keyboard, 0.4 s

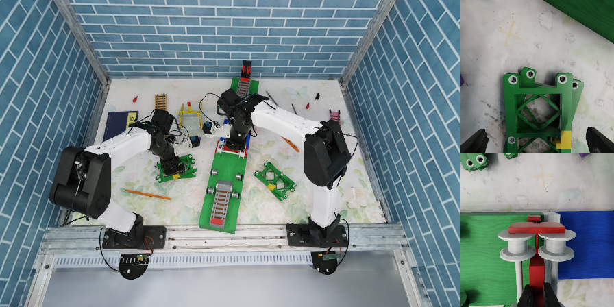R 24 776 471, -22 97 6, 18 -2 98, 12. L -171 826 434, 29 95 13, 35 3 -94, 92. Camera 890, 2 87 49, 100 -2 0

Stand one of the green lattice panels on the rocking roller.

R> a1 w1 x12 L> d1 f14 s1
